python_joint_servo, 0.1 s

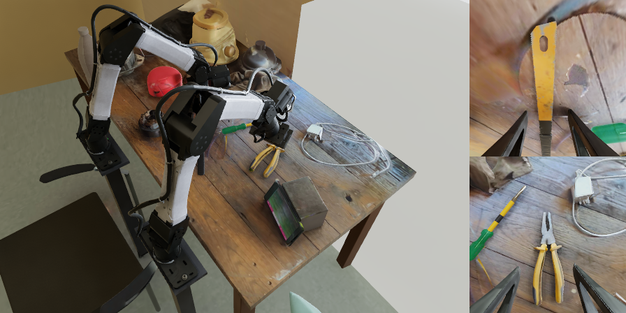R joints 12 110 78 -29 -5 -8, 449 -115 81, 44 19 -88, 37 -93 -1, 75. L joints -16 114 74 -50 1 -73, 337 135 14, -1 0 -100, 85 -53 -1, 55. Camera -117 -688 891, 39 54 -75, 81 -59 0
right.servo_j([0.213, 1.925, 1.353, -0.513, -0.083, -0.141])
right.gripper.move(0.075)
left.servo_j([-0.274, 1.995, 1.287, -0.879, 0.013, -1.281])
left.gripper.move(0.055)

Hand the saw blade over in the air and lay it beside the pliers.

right.servo_j([0.218, 1.928, 1.352, -0.513, -0.077, -0.138])
right.gripper.move(0.076)
left.servo_j([-0.273, 1.999, 1.261, -0.857, 0.010, -1.279])
left.gripper.move(0.016)
